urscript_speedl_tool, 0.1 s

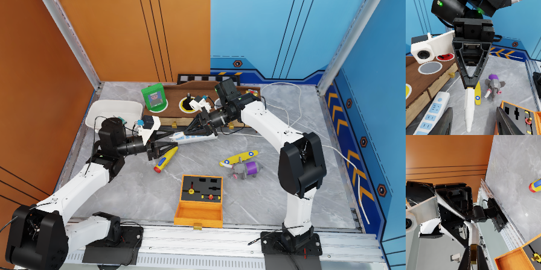R -62 659 433, -91 30 -29, 29 96 8, 7. L -111 663 411, 94 16 30, 31 -5 -95, 50. Camera 905, -1 84 54, 100 2 0

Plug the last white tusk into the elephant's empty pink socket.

speedl(in_tool([0.000, 0.000, 0.000, 0.00, 0.00, 0.00]), a=5) # right
rq_move(255) # right
speedl(in_tool([-0.001, -0.001, 0.026, 0.00, 0.00, 0.00]), a=5) # left
rq_move(119) # left
